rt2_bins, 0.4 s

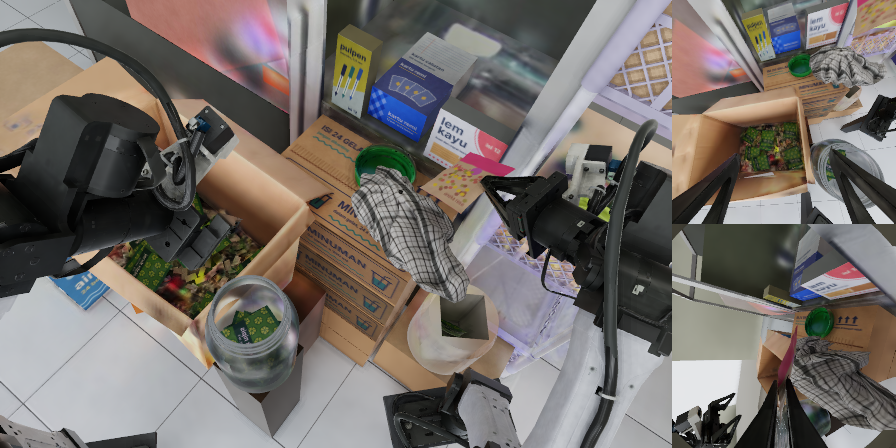R 224 -301 824, 85 36 -38, -20 -45 -87, 7. L 237 57 837, 54 -49 -69, -77 -61 -17, 91. Camera -81 -10 1297, 49 -15 -86, -16 -98 8

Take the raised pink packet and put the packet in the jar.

0 120 83 70 137 178 47 255 131 156 130 114 144 181 0
